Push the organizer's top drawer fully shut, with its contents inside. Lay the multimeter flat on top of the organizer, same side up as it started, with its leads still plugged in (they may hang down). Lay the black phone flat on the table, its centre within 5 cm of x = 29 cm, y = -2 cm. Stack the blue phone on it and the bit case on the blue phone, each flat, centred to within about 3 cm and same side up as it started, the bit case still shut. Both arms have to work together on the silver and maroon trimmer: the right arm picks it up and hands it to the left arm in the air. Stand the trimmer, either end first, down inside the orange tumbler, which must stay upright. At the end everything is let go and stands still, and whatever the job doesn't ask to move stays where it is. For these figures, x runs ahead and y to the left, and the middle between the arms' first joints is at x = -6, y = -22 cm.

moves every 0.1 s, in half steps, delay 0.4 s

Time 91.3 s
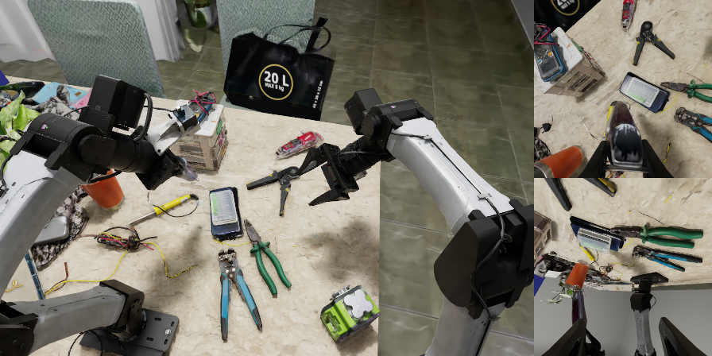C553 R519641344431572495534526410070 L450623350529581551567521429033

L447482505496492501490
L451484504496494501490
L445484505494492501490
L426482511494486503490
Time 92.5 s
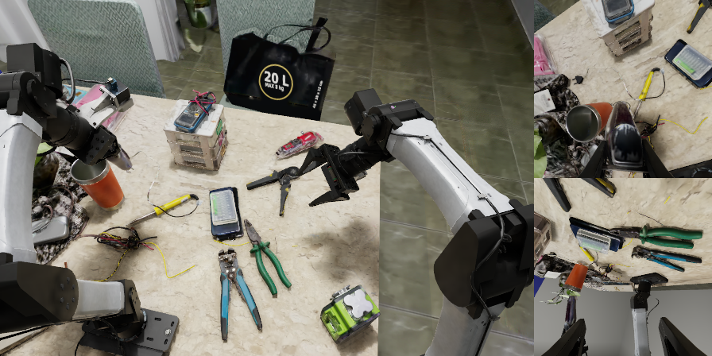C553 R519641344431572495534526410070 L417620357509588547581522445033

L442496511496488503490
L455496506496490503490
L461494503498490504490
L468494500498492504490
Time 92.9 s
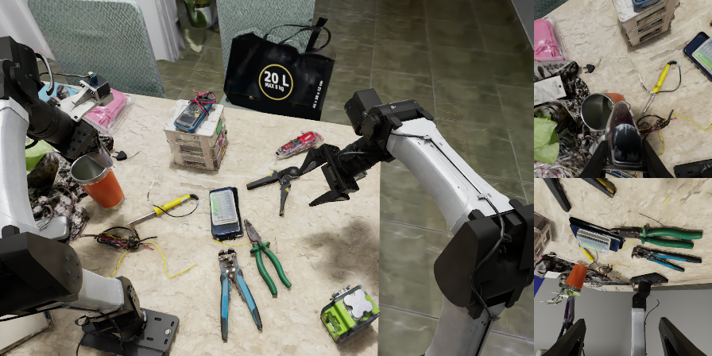C553 R519641344431572495534526410070 L407620360504589546584522450033

L474494501498492502490
L476494501498494502490
L478494499498494502490
L478494499498494502490
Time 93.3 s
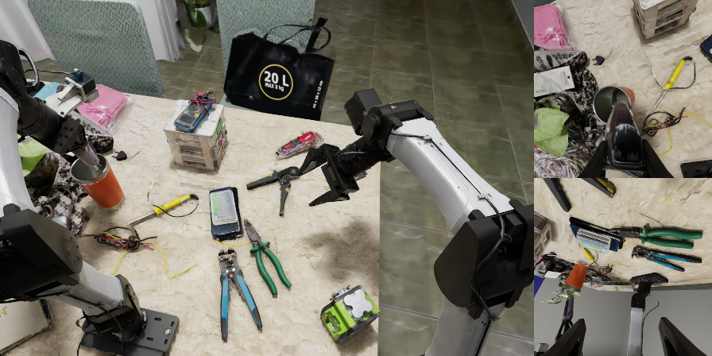C553 R519641344431572495534526410070 L401621361501590544586522453033

L478494497498494502490
L482494498500494502490
L488494496
L492494497
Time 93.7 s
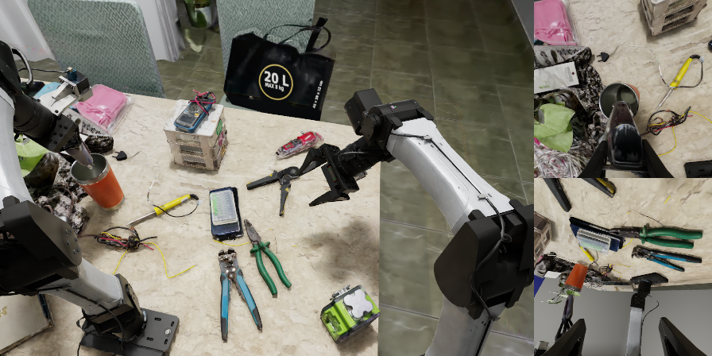C553 R519641344431572495534526410070 L398621362499590543586522455033

L494494497
L494494497
L496494498
L498494498
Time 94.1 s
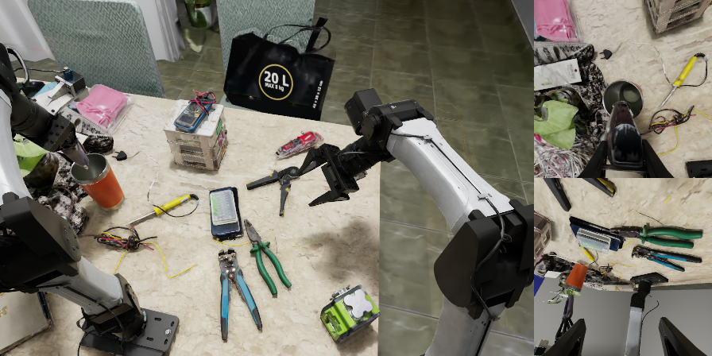C553 R519641344431572495534526410070 L396621362498590543587523456033

L498496498
hold
hold
hold
hold
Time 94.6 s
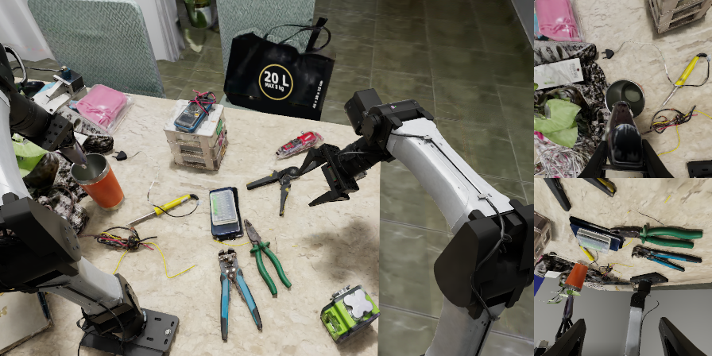C553 R519641344431572495534526410070 L395620362497590544587524457033

hold
hold
L499512508496500498490
L496524514492500497490
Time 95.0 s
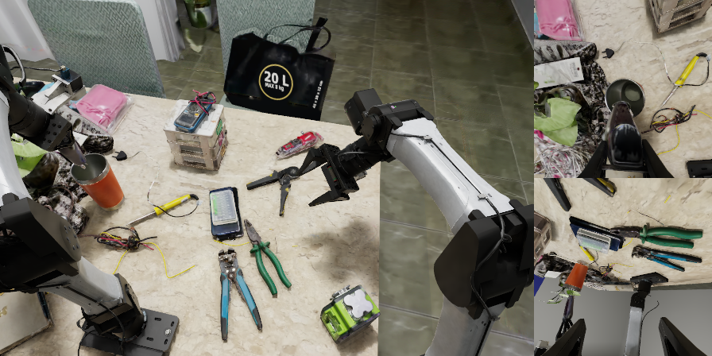C553 R519641344431572495534526410070 L395620362497590543587523457033

L491546525485500494490
L487564535481500491490
L487576537477500491490
L487580537475498491490
L490580529479498491490
L495580526481500491490
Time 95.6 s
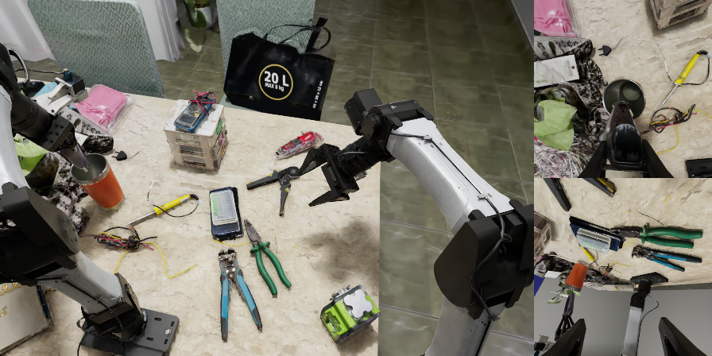C553 R519641344431572495534526410070 L393626365500593536588517456033

L500580518483500494490
L505582511483500494490
L507568505487500494490
L508560503490500497490
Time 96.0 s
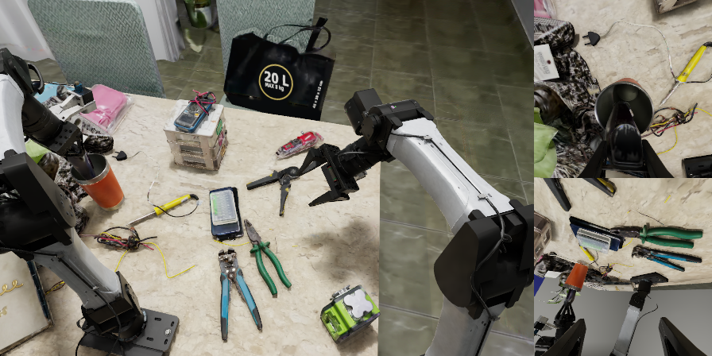C553 R519641344431572495534526410070 L390639370505597524589506455033

L508550501
L508548501
L510538499
L510532501
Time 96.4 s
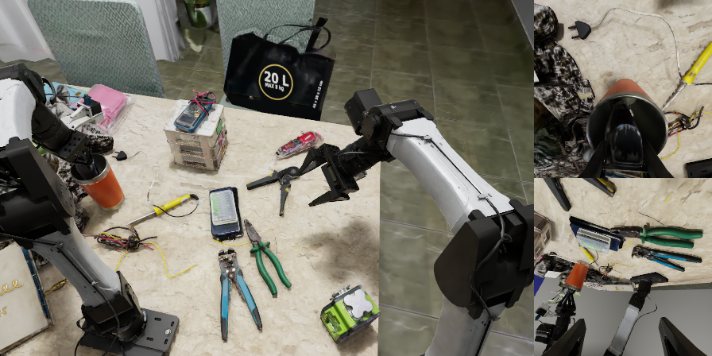C553 R519641344431572495534526410070 L390649371507598517589501455033

L510530499
L510530497
L511530495
L511528495
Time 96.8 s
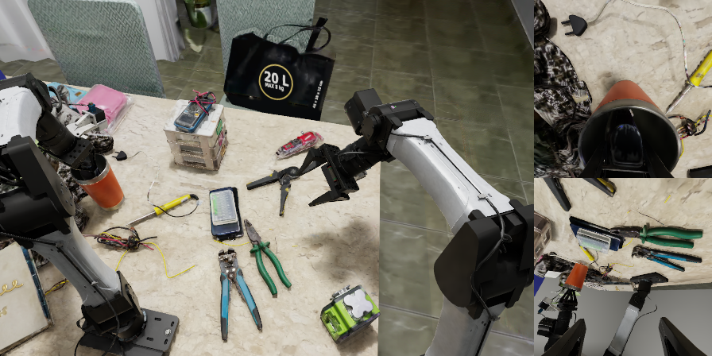C553 R519641344431572495534526410070 L390655372507598517589501455033

L513530496
L513524496
L513518496
L513512496
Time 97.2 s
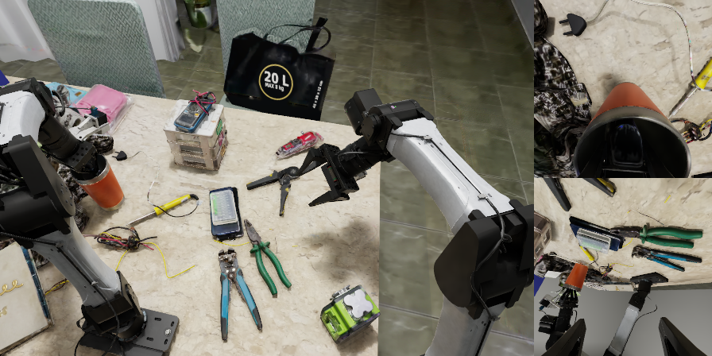C553 R519641344431572495534526410070 L389658372507598517589501455033

L513510494
L511508491494502497490
L507504495
L503502494
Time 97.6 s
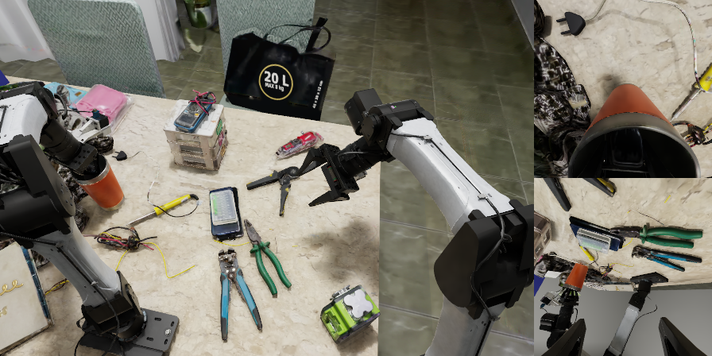C553 R519641344431572495534526410070 L390660372507598517589501455033

L503502494
L502502496
hold
L500502498498500498514
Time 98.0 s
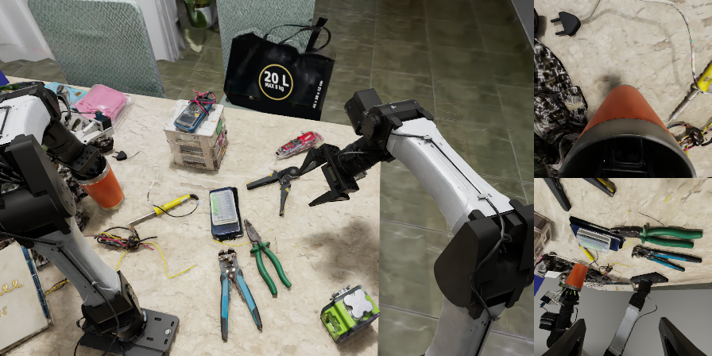C553 R519641344431572495534526410070 L391660372508598516589500454033

L500502498500500498509
L500500500500500500508
hold
hold
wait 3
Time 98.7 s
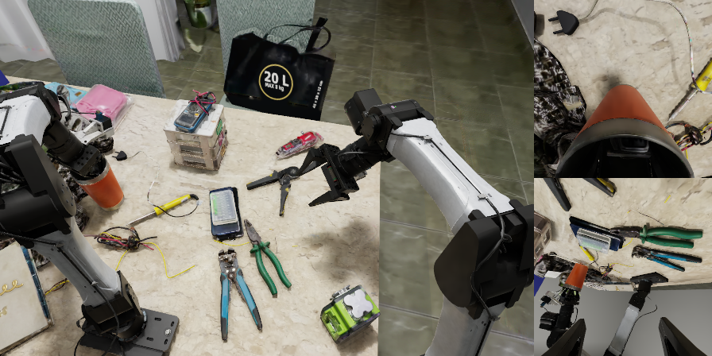C553 R519641344431572495534526410070 L391660372508598515589500454041

hold
L500484500
L500470500
L501438496504500501500
L501414494508500503500
L509404479519500507514
L515396462531500512514
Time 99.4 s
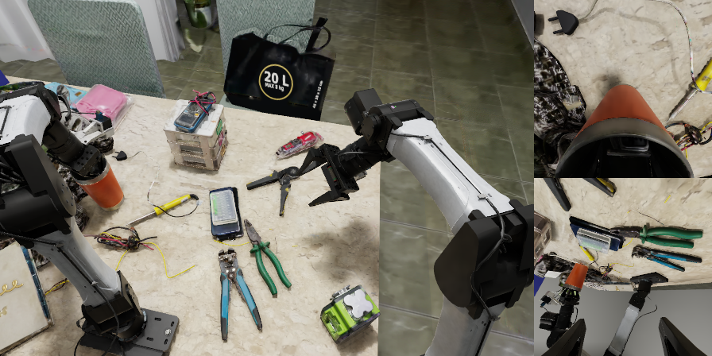C553 R519641344431572495534526410070 L391659371508599515589500454041

L518408458533500512512
L516424468531500510505
L506460487520502505500
L500488500510502501500
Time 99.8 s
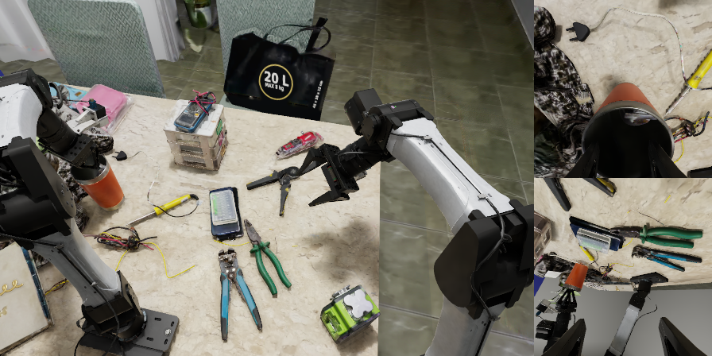C553 R519641344431572495534526410070 L391648371505598521589505455055

L497496506506500499500
L497496508506500501500
L497496508508500501500
L497496508508502501500
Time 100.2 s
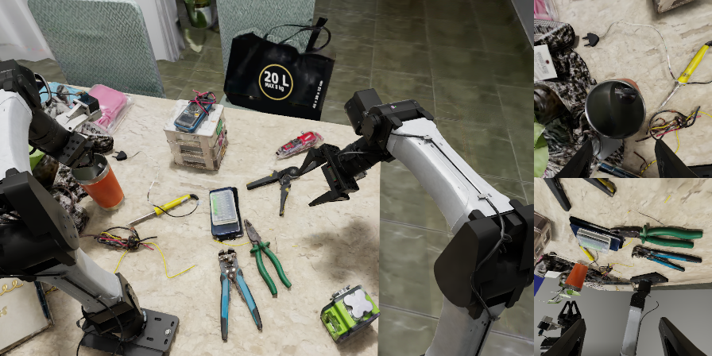C553 R519641344431572495534526410070 L394639365501595531588514455059

L497494506506502499500
L498490504
L500490502
L502492502
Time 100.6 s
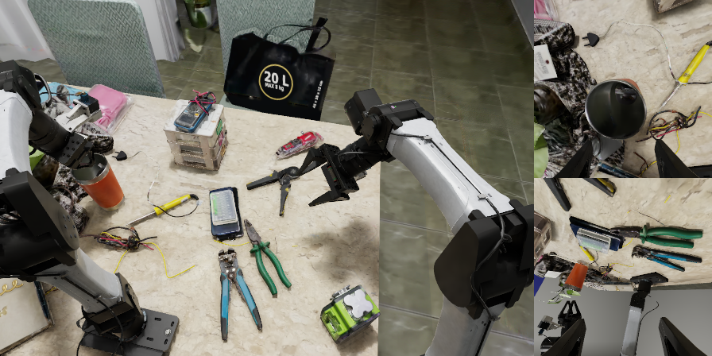C553 R519641344431572495534526410070 L394640366501595531588514455059

L502492502
L500492500
L500492500
L500494500
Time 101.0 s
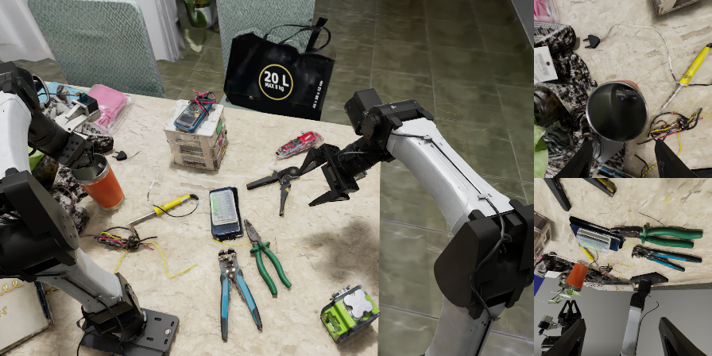C553 R519641344431572495534526410070 L393640366502594533588514455059

L500494500
hold
hold
hold
hold
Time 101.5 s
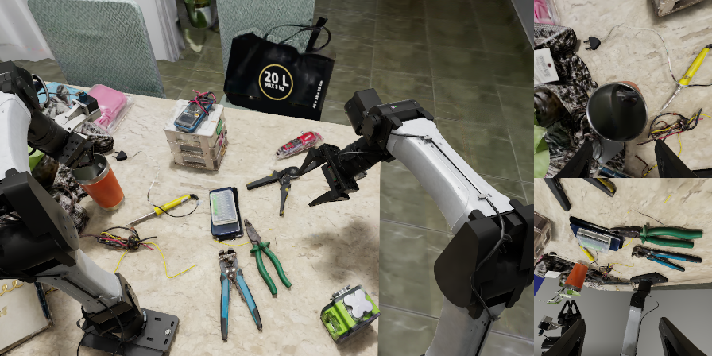C553 R519641344431572495534526410070 L394639366502594533588514455059

hold
hold
hold
hold
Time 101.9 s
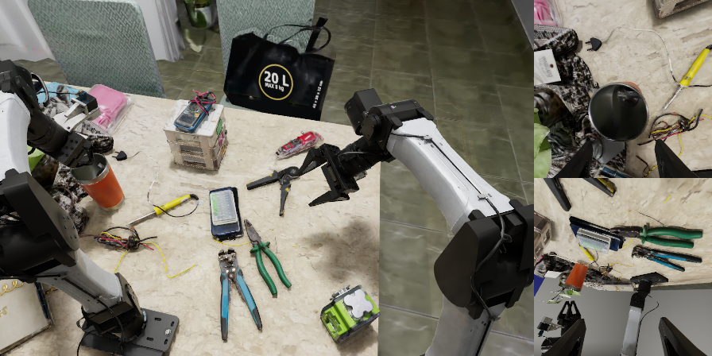C553 R519641344431572495534526410070 L393639366501594534588515455059

hold
hold
hold
hold
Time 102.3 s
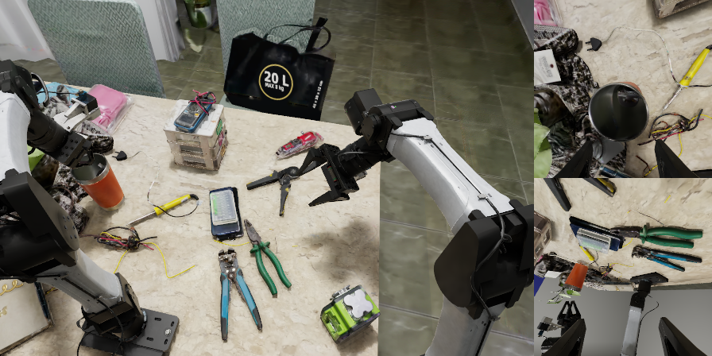C553 R519641344431572495534526410070 L393639366501594534588515455059

hold
hold
hold
hold
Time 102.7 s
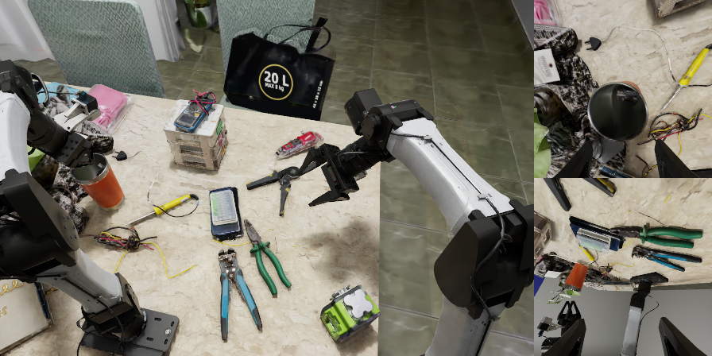C553 R519641344431572495534526410070 L394639366502594534588515455059

done
